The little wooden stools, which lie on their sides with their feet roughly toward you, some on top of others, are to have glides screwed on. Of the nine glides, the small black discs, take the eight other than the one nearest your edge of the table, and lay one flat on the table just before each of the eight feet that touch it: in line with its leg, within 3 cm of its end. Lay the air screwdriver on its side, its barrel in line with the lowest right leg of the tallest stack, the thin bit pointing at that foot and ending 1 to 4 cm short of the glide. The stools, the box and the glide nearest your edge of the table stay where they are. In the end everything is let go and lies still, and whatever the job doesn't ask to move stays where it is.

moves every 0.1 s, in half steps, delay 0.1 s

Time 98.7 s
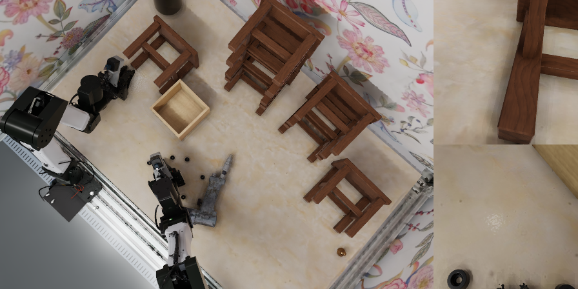C583 R457782272471558576594501535014 L429782350547543577586497449031

R518454502500506500500 L486450461499504501500
R537476499496510498500 L490480447493512504500
R552492498496514498500 L496508436487520506500
R569500499496520498500 L510526421484532509500
R579506498497522500500 L521528410485540511500
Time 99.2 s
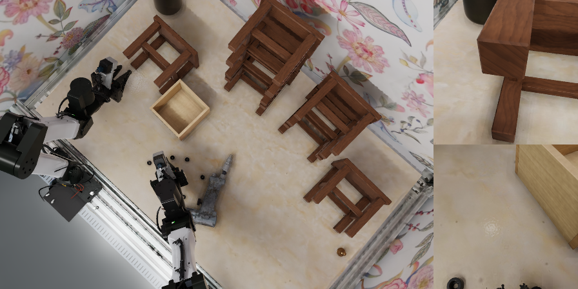C583 R462774273474556579595500531014 L428772345552540576583498444033

R585508496497524500500 L533522403490548509500
R585506499500524500500 L538518398491552508500
R583500503503524500500 L538518396491554508500
R582494507504524502500 L541518393491556508500
R580488511507524502500 L541518390492558510500
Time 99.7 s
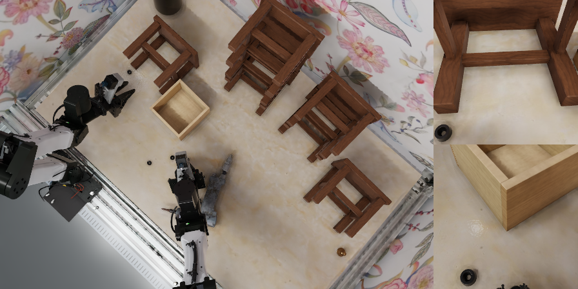C583 R478774273486557581598499517014 L433772330568544559566499425033

R580486514510524502500 L538520387491558511500
R580486514510524502500 L537522386490556509500
R582486513508524500500 L534524386490556509500
R580486514508524500500 L534526386490554509500
R581484515508524500500 L531526385490554509500
